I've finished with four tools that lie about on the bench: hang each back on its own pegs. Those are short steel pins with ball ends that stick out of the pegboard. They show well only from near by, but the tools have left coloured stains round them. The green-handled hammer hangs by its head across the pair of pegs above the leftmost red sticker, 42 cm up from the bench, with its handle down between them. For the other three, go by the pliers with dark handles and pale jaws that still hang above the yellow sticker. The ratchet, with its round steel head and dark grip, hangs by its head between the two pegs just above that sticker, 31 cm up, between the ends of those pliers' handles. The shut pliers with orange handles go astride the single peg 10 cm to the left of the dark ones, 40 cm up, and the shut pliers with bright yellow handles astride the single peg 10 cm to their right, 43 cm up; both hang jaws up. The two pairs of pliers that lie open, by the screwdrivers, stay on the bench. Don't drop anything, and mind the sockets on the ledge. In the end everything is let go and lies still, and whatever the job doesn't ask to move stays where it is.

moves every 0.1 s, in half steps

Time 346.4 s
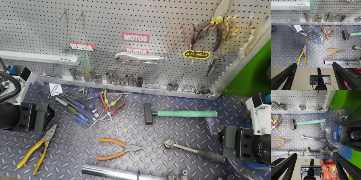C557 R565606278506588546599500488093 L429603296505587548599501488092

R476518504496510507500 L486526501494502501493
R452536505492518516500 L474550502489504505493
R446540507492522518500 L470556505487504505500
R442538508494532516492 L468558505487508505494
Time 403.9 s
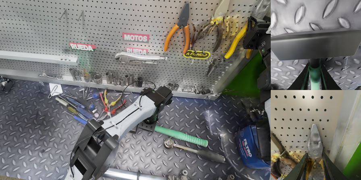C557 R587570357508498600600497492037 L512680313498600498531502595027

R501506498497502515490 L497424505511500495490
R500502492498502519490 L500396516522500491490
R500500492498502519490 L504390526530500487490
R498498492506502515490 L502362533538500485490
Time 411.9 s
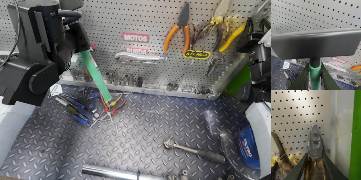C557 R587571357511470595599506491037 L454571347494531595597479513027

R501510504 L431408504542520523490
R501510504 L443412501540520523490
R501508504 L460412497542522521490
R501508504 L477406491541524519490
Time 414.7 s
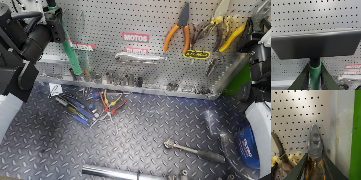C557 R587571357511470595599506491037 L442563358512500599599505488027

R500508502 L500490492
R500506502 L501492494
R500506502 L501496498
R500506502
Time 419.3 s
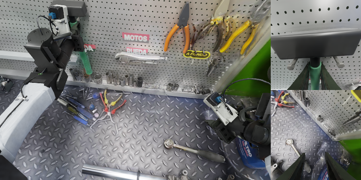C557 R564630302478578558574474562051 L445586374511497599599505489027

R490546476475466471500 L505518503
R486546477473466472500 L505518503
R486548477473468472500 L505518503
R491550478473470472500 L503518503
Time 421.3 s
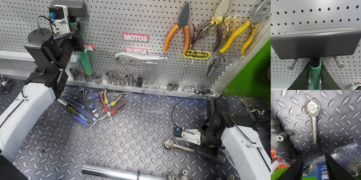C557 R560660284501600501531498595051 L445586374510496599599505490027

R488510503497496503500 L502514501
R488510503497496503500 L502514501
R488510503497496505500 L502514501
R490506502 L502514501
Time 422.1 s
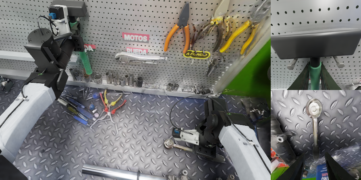C557 R559661284500600500529500596051 L445586374510496599599505490027

R497498503 L502514501
R499498502 L502514501
L502512501
L502514501
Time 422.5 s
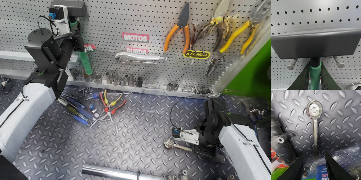C557 R558661284499600500529501596051 L445586374510496599599505490027

L502512501
L502512501
L502512501
L502512501
L502512501
L502512501
L502512501
L500510502
L502510501
L502510501
L500510502498502499522
L500510502498502499522
L500508502498502499518
L488486503
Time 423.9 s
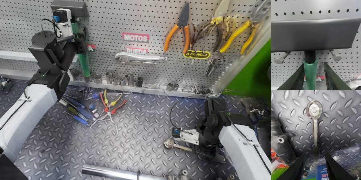C557 R558661284499600500529501596051 L447589374513499599599504487048

L486484503
L488484503
R499528504500498498500 L485484481
R497558507 L486484460
R496560499 L487486456
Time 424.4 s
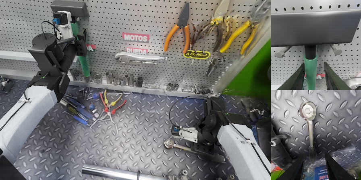C557 R558664288500600503528497596051 L447591372512501599599504487048

R493572479490496500500 L488474433506498501500
R495570481492498500500 L486462417509498502500
R495568481492498500500 L485458411509498502500
R494558477490498500500 L487454419511498502500
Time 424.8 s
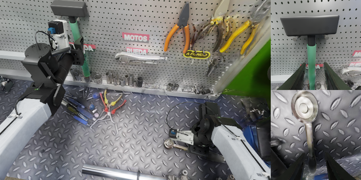C557 R558673288499600502528498596051 L446591362513502599599504487048

R494542477492498500500 L486462431511498502500
R495532479494498499500 L487474444508498500500
R497530478494498499500 L487478452506496501500
R497530478492498500500 L486476458506496501500
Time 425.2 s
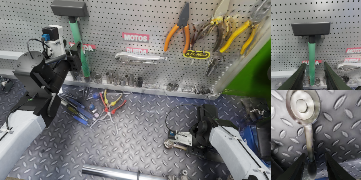C557 R558676288499600503527498596051 L445590355513501599599504487048

R497528478492500500500 L487474462508496500500
R497526478492500500500 L485476464506496501500
R497524478494500499500 L486478466506496501500
R497524478494500499500 L486478466506496501500
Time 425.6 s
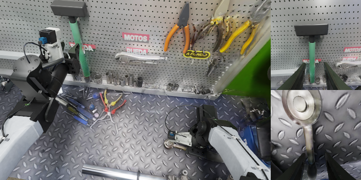C557 R558677288499600502527498596051 L445589352513500599599504487048

R497524478492500500500 L486478466506496501500
R497522480492500500500 L487480472506496501500
R497520480494500499500 L487480478506496501500
R498518482 L488482482504496501500
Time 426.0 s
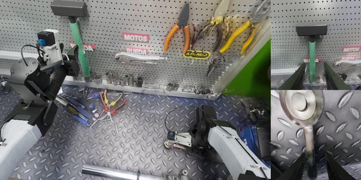C557 R558678288499600502527499596051 L445589350513500599599504487048

R497516480 L488482484504496501500
R497516478494500499500 L488480484504496501500
R498512484 L488480484504496501500
R500506492 L489484486504496501500
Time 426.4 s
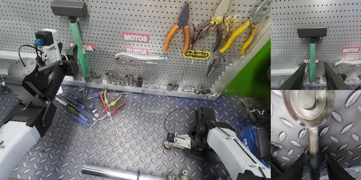C557 R557680286499600500527501596051 L445587348513498599599504487048

R501504496 L490492492
R501502498 L493502497
L496504501
hold
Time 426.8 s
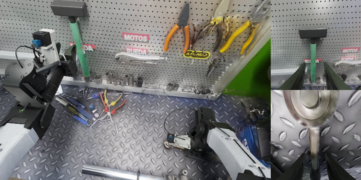C557 R557680285499600499527501596051 L444587348513498599599504487048

hold
hold
R500500500500500500460
R500500500500500500460
R500500500500500500471
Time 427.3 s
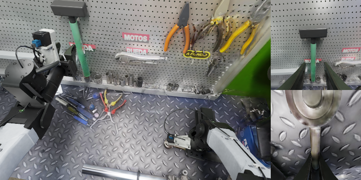C557 R558680285500600499526501596017 L444587348512498599599504488048

R500500500500500500484
R500500500500500500485
R500500500500500500485
R500476500
R500452500
R501420506506504501490
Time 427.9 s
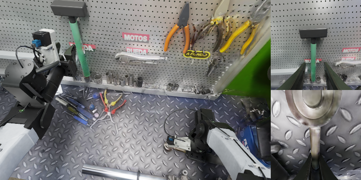C557 R557680281499600493526508596017 L444587348512498599599505488048

R504392526516506500490
R510376557538516503490
R513372571553526506490
R513380571555534516490
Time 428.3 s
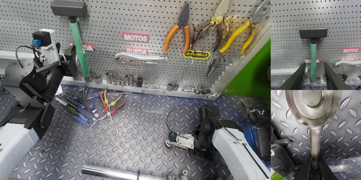C557 R557670283497600500532501595017 L444587348512498599599505488048

R515388571555536522490
R516390574555536524490
R512386577557534525490
R510378578560532527490
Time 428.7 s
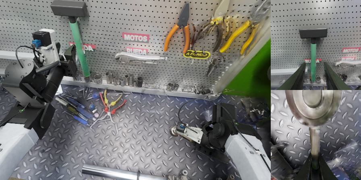C557 R559663290489598519548488587017 L444587348512498599599505488048

R510374576560530527490
R507372572560530527490
R506370570560530529490
R505370565558530529490
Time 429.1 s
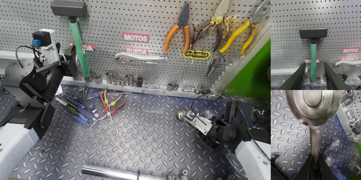C557 R562654300485589543563475574017 L444587348512498599599505488048

R503372557556530530490
R501376549553530533490
R500380543551530533490
R500380541551530533490
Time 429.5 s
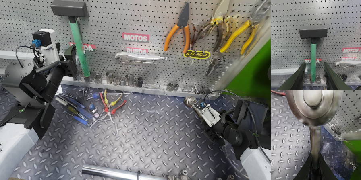C557 R563645309485576563577469556017 L444587348512498599599505488048

R502376543553528533490
R503370540553528533490
R505364540553528533490
R507362537553530531490
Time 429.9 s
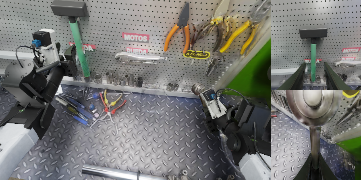C557 R565637317488560579588470536017 L444587348512498599599505488048

R509358537553530531490
R512358534552532527490
R514358534551532525490
R514358532553532524490
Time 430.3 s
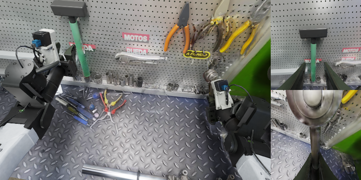C557 R568627325497542591596476515017 L444587348512498599599505488048

R515360529553534524490
R515368529551534525490
R513376530552532527490
R506398527544524522490
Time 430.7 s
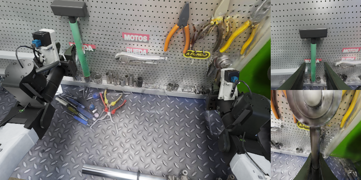C557 R568614331507521598599484496017 L444587348512498599599505488048

R503422522534516521490
R501436514526510516490
R499432513526506512490
R496422509529504508490
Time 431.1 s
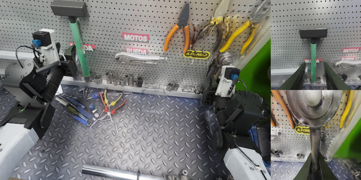C557 R568615335510516598599493491017 L444587348512498599599505488048

R494418510529504508490
R494418510528504506490
R496420507528504506490
R499420504525504502490
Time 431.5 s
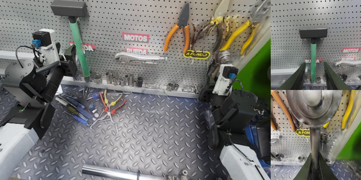C557 R566614337510513599599497490017 L444587348512498599599505488048

R502418500523502501490
R503418497523502501490
R503418497522502499490
R503418497522502499490
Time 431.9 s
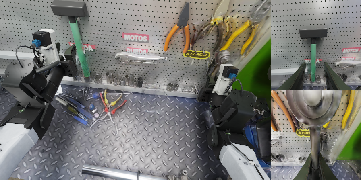C557 R566614337511512599599498490017 L444587348512498599599505488048

R503418497522502499490
R503422497520502499490
R503428497518502498490
R503434495516502498490
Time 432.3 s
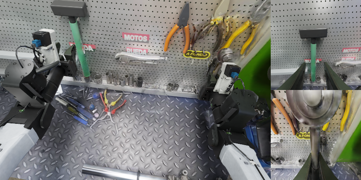C557 R566611338511509599599498489017 L444587348512498599599505488048

R501444494514500497490
R500460492510500498490
R501474494506500499490
R500488498
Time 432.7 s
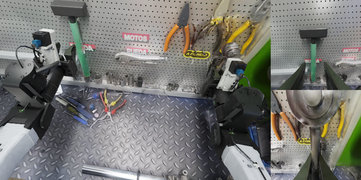C557 R566604337512503599599498488017 L444587348512498599599505488048

hold
R502504500
R500506500
R486520520
R471538542499500496490
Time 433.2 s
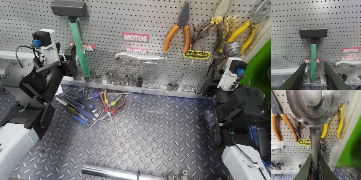C557 R566602338512500599599498488017 L444587348512498599599505488048

R471542542
R466572555491500496490
R466592564487502497490
R476582555487502497490
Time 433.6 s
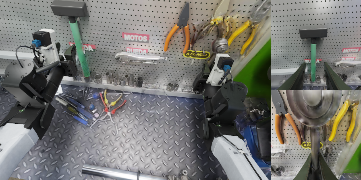C557 R559606345511498599599498489017 L444587348512498599599505488048

R482578556488502495490
R489568558490504494490
R497562564493504496490
R498566562491502496490
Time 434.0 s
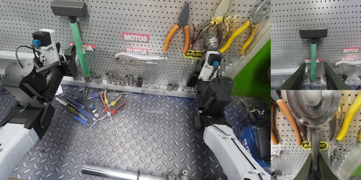C557 R558611353511498599599497489017 L444587348512498599599505488048

R499568558491500496490
R500566551491500496490
R499558539491500496490
R499560531491500496490
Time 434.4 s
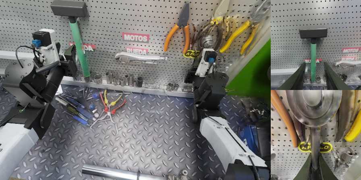C557 R558614359511499599599497489017 L444587348512498599599505488048

R502560524491502496490
R502564524491502496490
R500562518491502496490
R500562516491500496490
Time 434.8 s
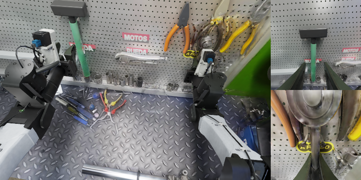C557 R558616360512498599599497488017 L444587348512498599599505488048

R499562513491500496490
R498566511491500496490
R498574511489500496490
R498576511487500497490
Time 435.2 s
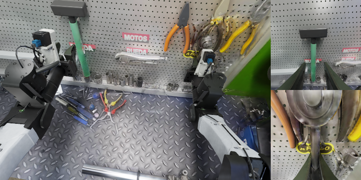C557 R559616361512496599599497488017 L444587348512498599599505488048

R498576509485500497490
R498574509485500497490
R497570507485500497490
R497570507485500497490
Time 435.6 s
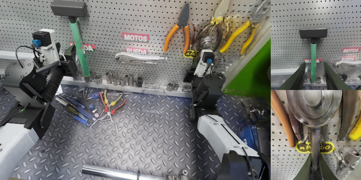C557 R559617361512496599599497488017 L444587348512498599599505488048

R497570507485500497490
R497562505487500497490
R498546500489500498490
R497526497493500497490
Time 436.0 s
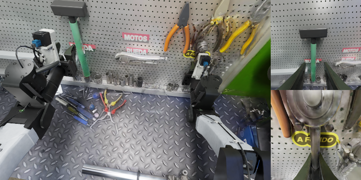C557 R559623362512501599599495488017 L444587348512498599599505488048

R497514497
R497512497
R495510497
R495510497
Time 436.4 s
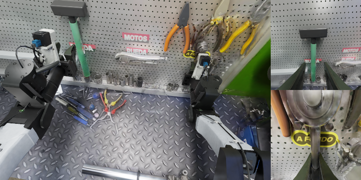C557 R559624362512501599599495488017 L444587348512498599599505488048

R495510497498498500521
R495510497498498500521
R498512499496498501516
R501516498494500501500
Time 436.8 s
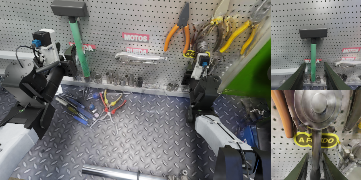C557 R558623362512499599599494488036 L444587348512498599599505488048

R501514498
R504510499
R500506475
R497502453
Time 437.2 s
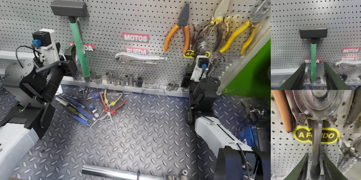C557 R558626360512503599599494488036 L444587348512498599599505488048

R494494430
R494480423
R494478430
R492484442
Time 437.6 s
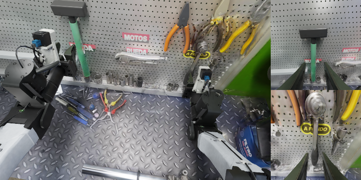C557 R557625347512502599599494488036 L444587348512498599599505488048

R493492452
R495496462
R496494468
R498492476
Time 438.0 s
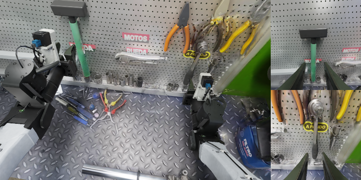C557 R556625340512503599599494489036 L444587348512498599599505488048

R497492480
R498492482
R498494482
R498494482
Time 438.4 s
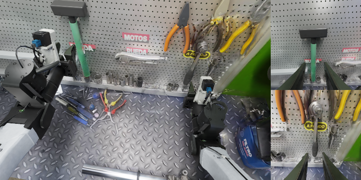C557 R556625337511503599599494489036 L444587348512498599599505488048

R498492484
R498494490
R499494496
R500496500
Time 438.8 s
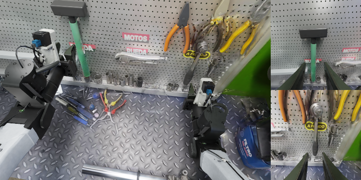C557 R555624335511502599599494489036 L444587348512498599599505488048

R502496500
R502496500
hold
hold
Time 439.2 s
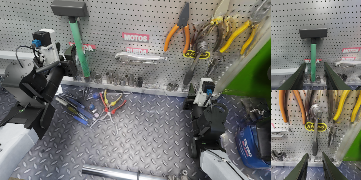C557 R555624335511501599599494489036 L444587348512498599599505488048

hold
hold
hold
hold
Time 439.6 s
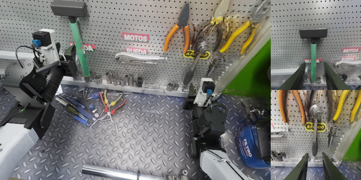C557 R555624335512501599599494488036 L444587348512498599599505488048

hold
hold
hold
hold
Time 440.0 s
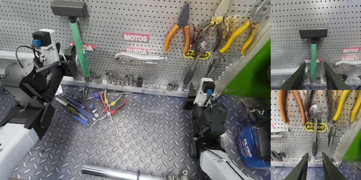C557 R555624335512501599599494488036 L444587348512498599599505488048

hold
hold
hold
hold
